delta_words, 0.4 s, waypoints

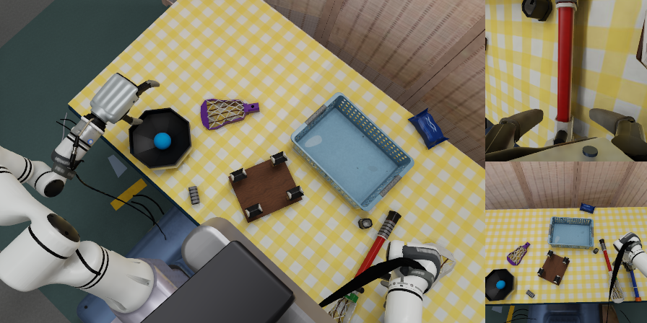R 359 1044 -72, -46 81 36, 67 58 -45, 48, tips -10 66 130, -9 135 137, -15 89 80, -33 88 75, -52 93 72. L -248 921 377, 50 84 22, 48 -48 74, 97, tips -8 45 129, -8 159 137, 5 90 80, 22 91 75, 41 97 72. Camera 1110, 0 97 23, 100 0 0

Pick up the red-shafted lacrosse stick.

R left 23 down 40 away 20 tipnear 1 cw 2 tipright 1 close 3
